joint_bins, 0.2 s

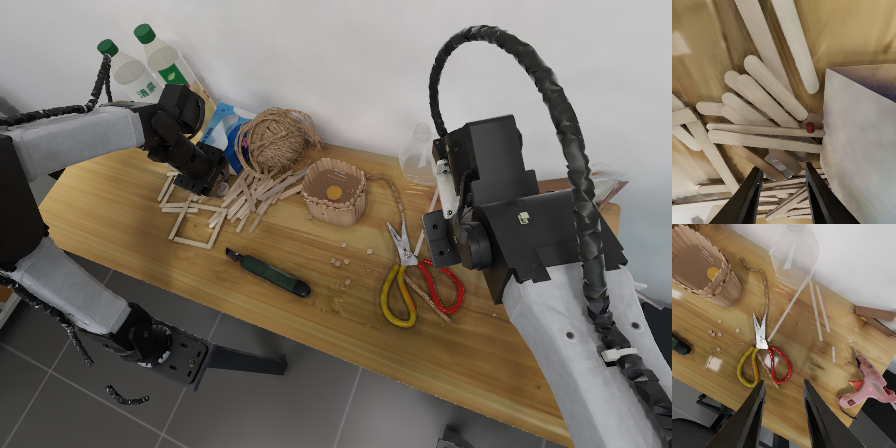R joints 28 84 73 -55 -1 -3, 304 -145 169, 36 21 -91, 52 -85 0, 40. L joints 6 105 66 -45 1 -77, 339 343 18, 10 -1 -99, 99 -11 11, 43. Camera 91 -140 651, 33 29 -90, 35 -92 -17

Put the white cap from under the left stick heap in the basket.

128 128 128 128 128 128 105 128 129 129 127 128 128 102
